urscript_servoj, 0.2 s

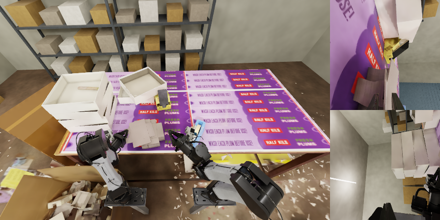R joints 37 69 9 72 -9 101, 253 -8 239, 69 70 19, 1 25 -97, 0. L joints 28 113 19 78 51 -70, 359 277 74, 90 -39 -18, 11 -18 98, 18. Camera -125 6 860, 65 2 -76, 0 -100 -2
servoj([0.6464, 1.2112, 0.1526, 1.2490, -0.1507, 1.7661]) # right
rq_move(255) # right
servoj([0.4966, 1.9654, 0.3269, 1.3560, 0.8873, -1.2245]) # left
rq_move(206) # left

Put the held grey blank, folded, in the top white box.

servoj([0.4976, 1.9685, 0.3230, 1.3873, 0.8725, -1.2320]) # left
rq_move(204) # left
